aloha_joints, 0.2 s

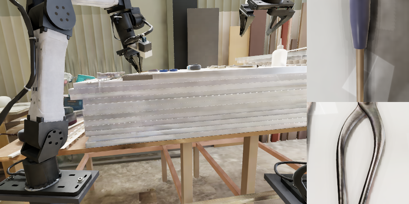R joints 11 75 103 -81 2 3, 280 -258 352, 61 9 -79, 14 -99 -1, 82. L joints -25 102 114 -87 9 115, 325 133 255, 18 -24 -95, -60 74 -30, 3. Camera -305 11 253, 97 12 -20, 11 -99 -5
[-0.431, 1.779, 1.987, -1.510, 0.150, 2.008, 0.04, 0.192, 1.304, 1.802, -1.414, 0.032, 0.055, 0.90]

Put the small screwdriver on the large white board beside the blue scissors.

[-0.435, 1.789, 2.042, -1.547, 0.154, 2.019, 0.00, 0.192, 1.304, 1.802, -1.414, 0.032, 0.055, 0.90]
